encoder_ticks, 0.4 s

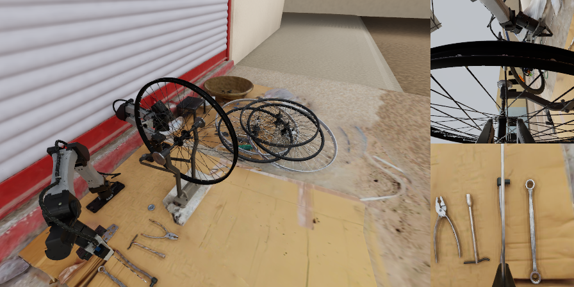R joints -41 105 90 -57 -27 -32, 357 -421 151, 50 16 -85, -2 -98 -20, 1. L joints 9 40 23 54 77 62, 183 72 336, 33 -94 13, 17 -8 -98, 24. Camera 837 -520 887, -37 70 -61, 88 47 0
1582,3240,3068,1398,1744,1679,1,2151,2503,2305,2666,2927,2749,24

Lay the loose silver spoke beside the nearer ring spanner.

1523,3394,3081,1503,1862,1554,0,2135,2501,2275,2663,2913,2841,24
